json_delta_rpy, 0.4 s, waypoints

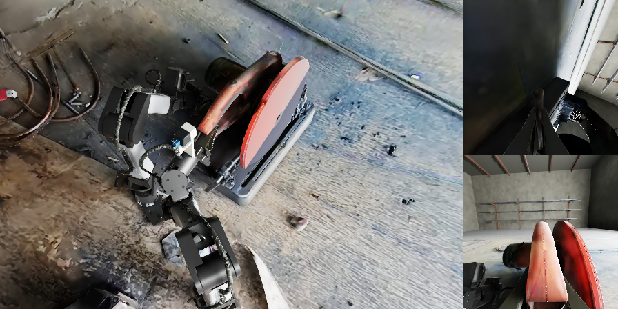R 200 128 337, 90 31 30, 33 -94 -2, 32. L 341 389 77, 78 9 -62, 59 21 78, 10. Camera -89 -385 1169, 29 42 -86, 82 -57 0

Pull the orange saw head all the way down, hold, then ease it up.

{"right": {"position": {"x": -7.9, "y": -3.7, "z": -18.1}, "rotation": {"roll": 4.1, "pitch": 1.3, "yaw": 1.1}, "grip": 0.00}, "left": {"position": {"x": -0.1, "y": 0.1, "z": 0.0}, "rotation": {"roll": 0.1, "pitch": 0.0, "yaw": 0.0}, "grip": 0.00}}
